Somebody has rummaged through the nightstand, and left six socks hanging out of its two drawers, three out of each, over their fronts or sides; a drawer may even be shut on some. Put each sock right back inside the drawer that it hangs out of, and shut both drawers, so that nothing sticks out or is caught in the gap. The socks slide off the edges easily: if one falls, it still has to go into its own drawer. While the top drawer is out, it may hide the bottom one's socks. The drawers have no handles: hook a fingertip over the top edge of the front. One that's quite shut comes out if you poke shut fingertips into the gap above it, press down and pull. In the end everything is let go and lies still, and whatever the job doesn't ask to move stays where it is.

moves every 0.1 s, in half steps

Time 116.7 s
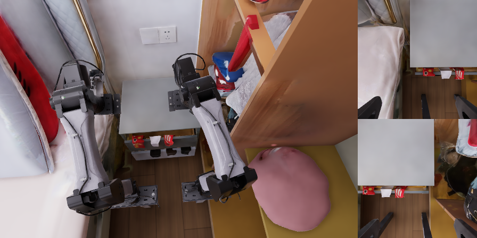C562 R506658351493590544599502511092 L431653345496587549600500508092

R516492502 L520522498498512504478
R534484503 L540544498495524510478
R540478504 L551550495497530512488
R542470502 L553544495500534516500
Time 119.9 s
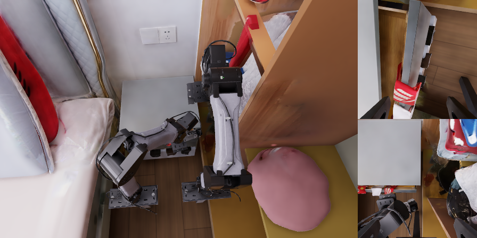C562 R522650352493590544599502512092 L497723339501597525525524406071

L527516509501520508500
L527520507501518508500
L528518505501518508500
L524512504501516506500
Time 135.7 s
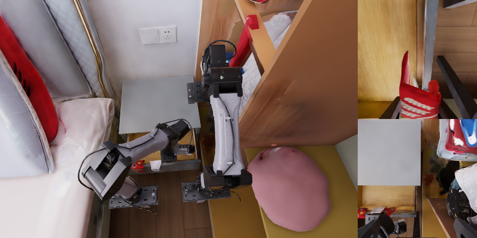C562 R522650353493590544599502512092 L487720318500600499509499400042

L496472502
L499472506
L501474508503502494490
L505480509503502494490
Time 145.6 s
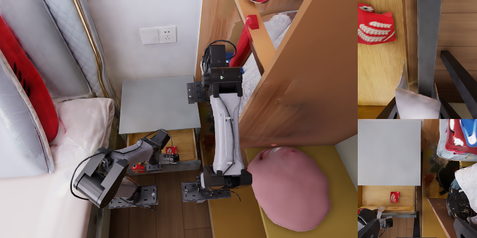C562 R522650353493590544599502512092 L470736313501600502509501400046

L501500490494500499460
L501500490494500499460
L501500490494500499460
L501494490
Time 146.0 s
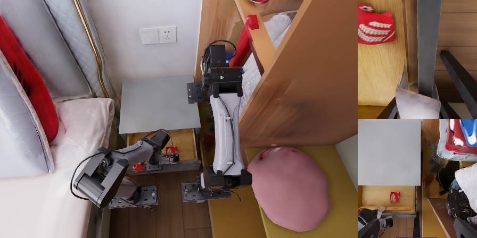C562 R522650353493590544599502512092 L470736313501600501509501400046

L501490490
L501480490
L501470490
L501442494
L500416496
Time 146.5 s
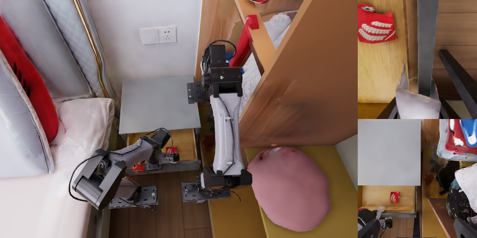C562 R522650353493590544599502512092 L470734313501600500509500400046

L499394510
L497384532
L495414532
L492448521
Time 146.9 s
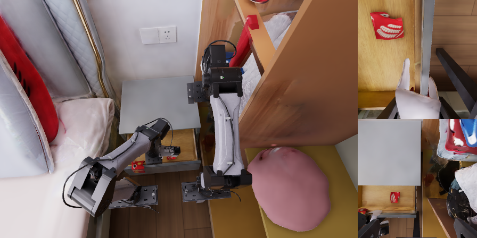C562 R522650353493590544599502512092 L471719315502600497509497400045

L489476507
L495482514508504499490
L500482522513502495490
L502482524515502495490
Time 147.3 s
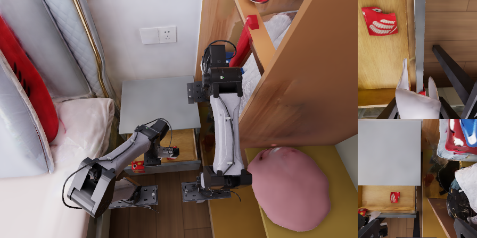C562 R522650353493590544599502512092 L470718313500600494508494401045

L502484524513502495490
L504488521510502497490
L502494516506500499490
L501498510
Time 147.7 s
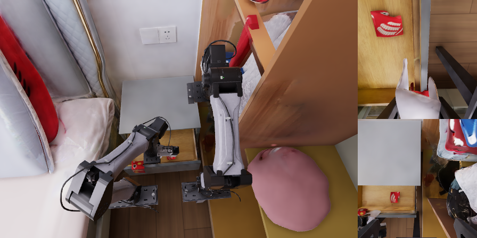C562 R522650353493590544599502512092 L470717315502600497508497400045

L501500510
L501500508
L501500508
L501500508
L501500506
L499500506
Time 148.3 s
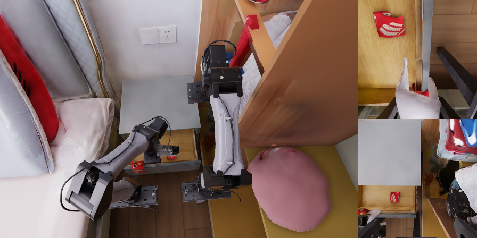C562 R522650353493590544599502512092 L470716316502600498508498400045

hold
hold
hold
hold
hold
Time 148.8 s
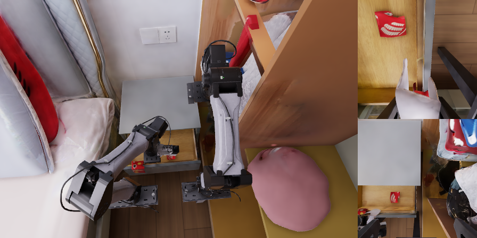C562 R522650353493590544599502512092 L470716316502600499508499400045

L497500528
L496500558
L494502574
L496522576
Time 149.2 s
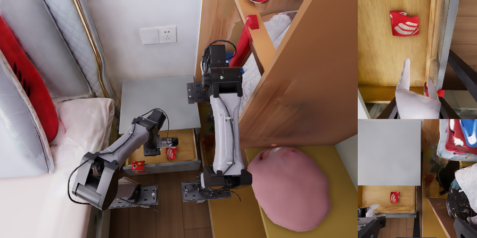C562 R522650353493590544599502512092 L469715324502600500511499401045

L495538572498506502490
L496540558498506502490
L498558538500506500490
L502574522500506500490
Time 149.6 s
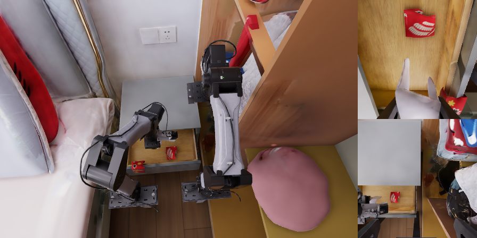C562 R522650353493590544599502512092 L469720334502600499510499401045

L501568508
L497584494496504502490
L495592489
L495580487
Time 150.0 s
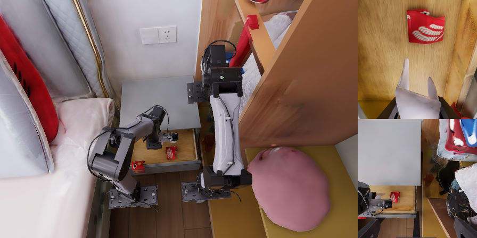C562 R522650353493590544599502512092 L469732336502600500508500400045

L495586487
L497590490
L497580488
L496564483
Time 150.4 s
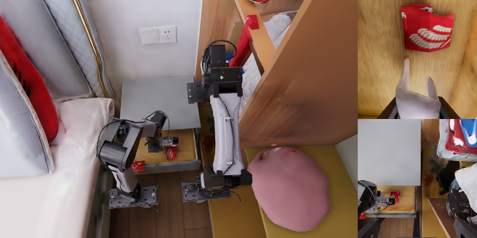C562 R522650353493590544599502512092 L469742338502600502508502400045

L495546485
L493544471490500501490
L492536463488500503490
L493524469490500501514
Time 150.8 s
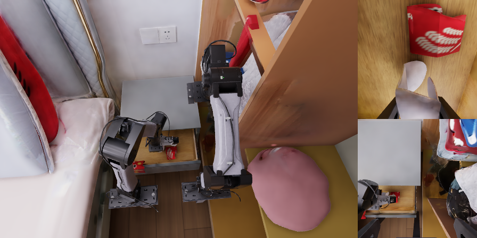C562 R522650353493590544599502512092 L470745339502600503508503400045

L493520469490500501514
L491522467488500501513
L492522465488500501500
L493518469490500501500
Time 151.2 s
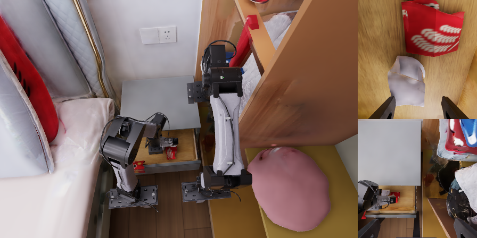C562 R522650353493590544599502512092 L469746337502600502508502400058

L498510480492502499500
L498480480492502501500
L498452480492500501500
L498410480492500501500
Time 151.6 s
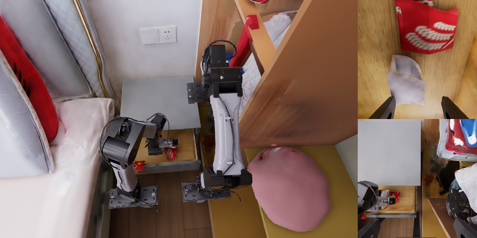C562 R522650353493590544599502512092 L468746336501600500508500400058

L501370490
L508386505
L506424503
L501466488
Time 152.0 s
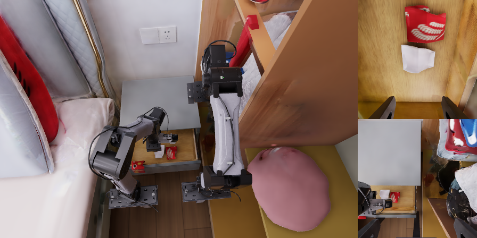C562 R522650353493590544599502512092 L468732336501600500508500400058

L501476490
L504476500
L506476505
L507478509
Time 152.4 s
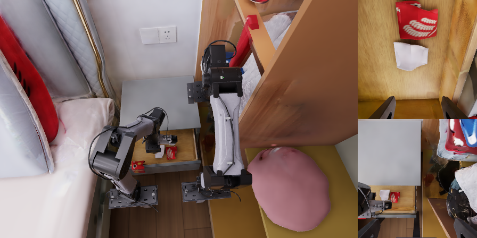C562 R522650353493590544599502512092 L468731334500600496508496400058

L509482511506502497500
L507486509504502496500
L504494504
L502498502
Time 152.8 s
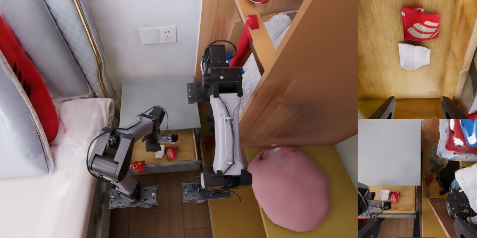C562 R522650353493590544599502512092 L468729335501600498508498400058

hold
hold
L482500478502500500534
L465498454502500500534
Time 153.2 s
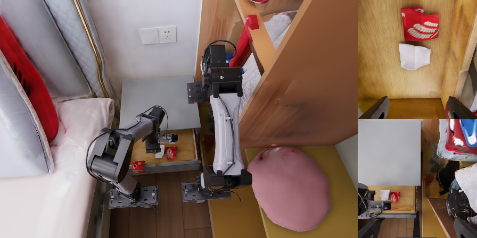C562 R522650353493590544599502512092 L468728334502600499507499400082

L450500435500498500518
L442504424
L442510422494500501500
L444510420492502503500
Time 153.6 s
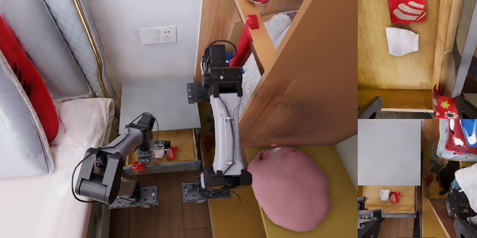C562 R522650353493590544599502512092 L461727326503600502509502400091

L460512438492502503500
L468512444492504503500
L469514449492502503500
L467514448492502503500
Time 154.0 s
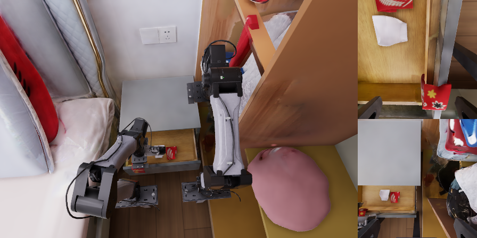C562 R522650353493590544599502512092 L455726319503600502508502400091

L473512453492500501500
L476512457492502501500
L480514460492502501500
L484514460492502501500
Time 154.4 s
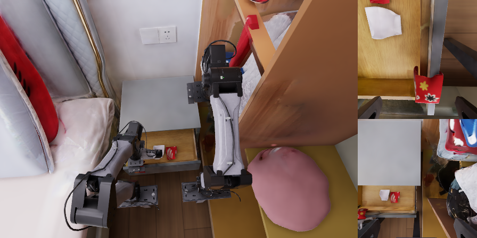C562 R522650353493590544599502512092 L452726315502600503508503400091

L484514462490500501500
L484514464490500501500
L486516464490500501500
L491516469492500501500
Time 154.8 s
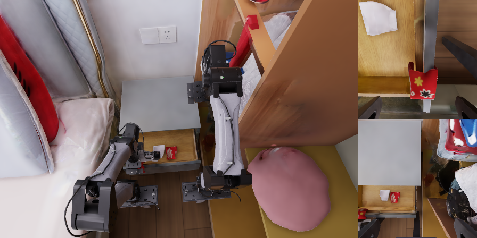C562 R522650353493590544599502512092 L450726313502600502508502400091

L495514473492500501500
L496514478492500501500
L496514478492498501500
L496514479492498501500
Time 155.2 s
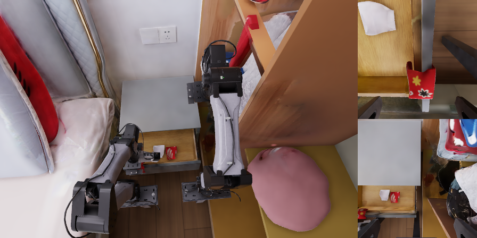C562 R522650353493590544599502512092 L450726313502600502507502400091

L496514479492498501500
L496512481494498501500
L497508488
L497506494
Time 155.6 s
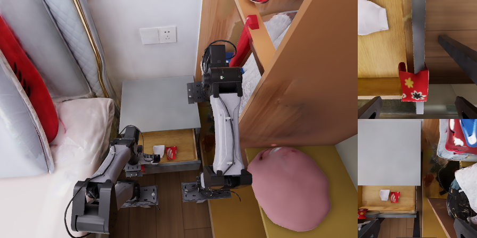C562 R522650353493590544599502512092 L450727310502600499507499400091

hold
hold
hold
hold
L500520500
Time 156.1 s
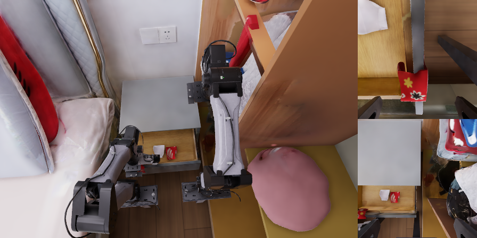C562 R522650353493590544599502512092 L449728310502600499508499400091

L500540500
L500548504
L500544516506500501500
L501528528512500499500
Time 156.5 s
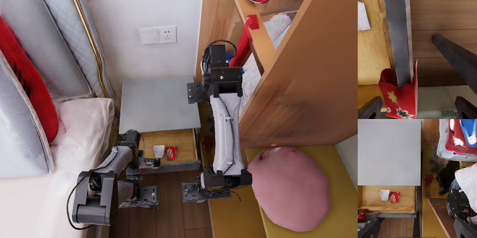C562 R522650353493590544599502512092 L449735306502600494508494400091

L503518530512500499500
L503508528512500501460
L502504522508500501460
L502502516506500501460
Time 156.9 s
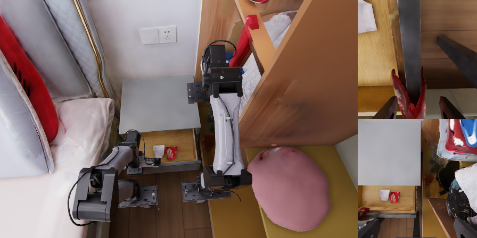C562 R522650353493590544599502512092 L449736309502600498508498400048

L501502510504500500460
L501502506502500500460
L500502498498500500469
L500502498498502500472
